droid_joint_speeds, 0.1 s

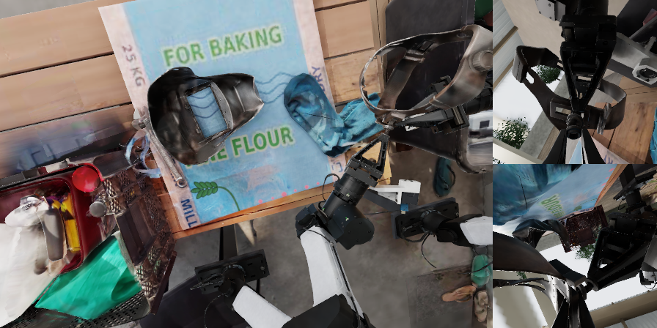R joints 5 116 90 -70 -73 104, 354 -119 180, -11 95 -29, -94 0 34, 10. L joints -56 117 44 82 -18 63, 321 -79 174, 78 -61 14, -20 -46 -86, 17. Camera 432 235 623, -19 -6 -98, -23 -97 10

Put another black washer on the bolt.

[0.00, 0.00, -0.02, 0.04, -0.02, 0.03, 1.00, 0.00, -0.01, -0.01, 0.00, -0.01, 0.00, 0.86]
